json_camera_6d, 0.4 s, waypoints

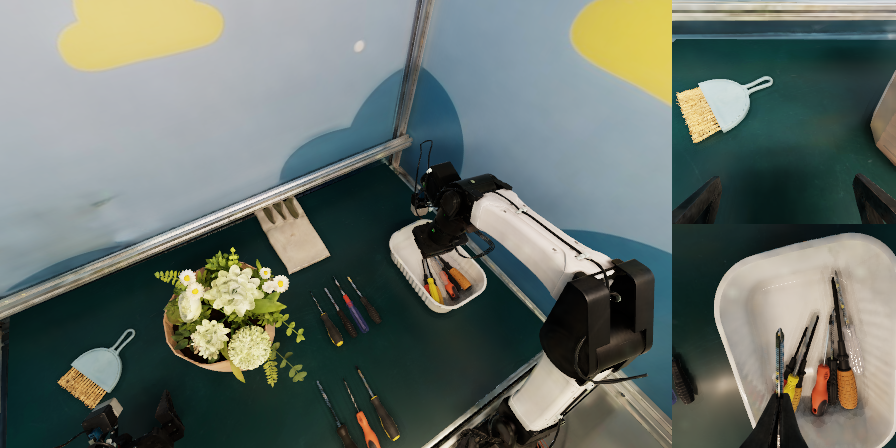R 220 63 743, -5 46 89, 95 -24 18, 4. L -371 354 589, -40 -41 82, 89 -38 24, 92. Camera 762, 1 -58 -82
{"right": {"position": [0.220, 0.063, 0.743], "rotation": [-0.296, -0.854, 0.428, 0.954, -0.240, 0.180], "gripper": 0.004}, "left": {"position": [-0.371, 0.354, 0.589], "rotation": [-0.209, -0.827, -0.521, 0.893, -0.379, 0.244], "gripper": 0.092}}

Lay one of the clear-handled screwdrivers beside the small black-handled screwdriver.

{"right": {"position": [0.172, 0.105, 0.707], "rotation": [-0.508, -0.767, 0.393, 0.859, -0.415, 0.300], "gripper": 0.000}, "left": {"position": [-0.371, 0.354, 0.589], "rotation": [-0.209, -0.827, -0.522, 0.893, -0.379, 0.243], "gripper": 0.092}}
